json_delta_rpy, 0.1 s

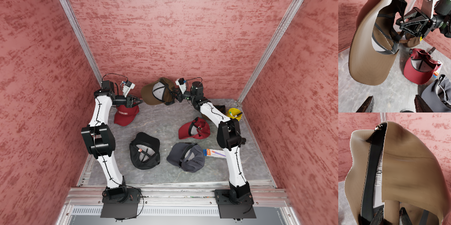R 571 39 270, 43 89 -13, 90 -44 -2, 15. L 472 241 284, 37 -84 -39, -77 -52 38, 47. Camera -117 60 890, 63 -1 -77, 1 -100 1

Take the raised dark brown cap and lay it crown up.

{"right": {"position": {"x": -0.4, "y": -0.2, "z": 1.5}, "rotation": {"roll": 0.3, "pitch": -0.3, "yaw": 0.3}, "grip": 0.00}, "left": {"position": {"x": -0.8, "y": 1.0, "z": -1.8}, "rotation": {"roll": 0.1, "pitch": 0.4, "yaw": 0.2}}}
